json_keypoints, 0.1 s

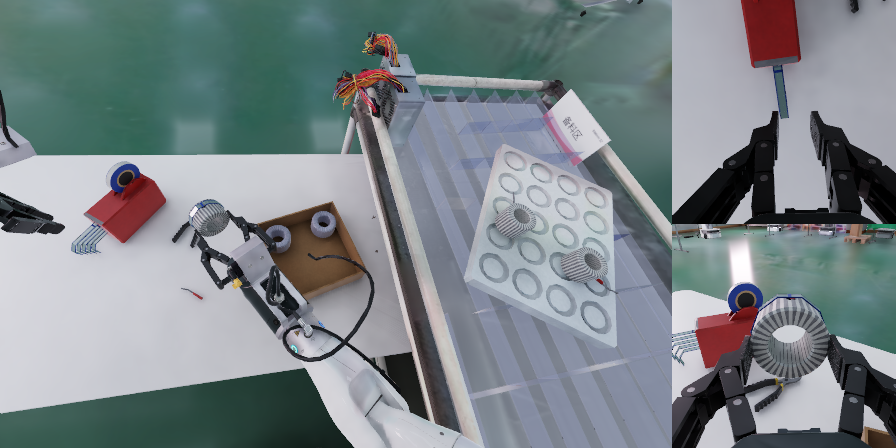R 424 124 194, 79 60 -11, 61 -80 1, 62. L 439 413 171, 19 -14 -97, -63 -78 -1, 26. Camera 147 -4 717, 46 -18 -87, -9 -98 15
{"right": {"points": [329.1, 51.9, 206.4, 399.4, 156.5, 193.5, 448.8, 91.5, 194.0]}, "left": {"points": [416.2, 429.9, 288.0, 424.3, 394.6, 171.2, 453.4, 430.5, 171.5]}}

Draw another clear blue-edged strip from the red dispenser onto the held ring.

{"right": {"points": [329.1, 51.9, 206.2, 404.7, 149.7, 193.6, 443.8, 98.3, 194.0]}, "left": {"points": [417.1, 436.9, 272.4, 428.7, 401.3, 156.2, 455.1, 438.4, 156.4]}}
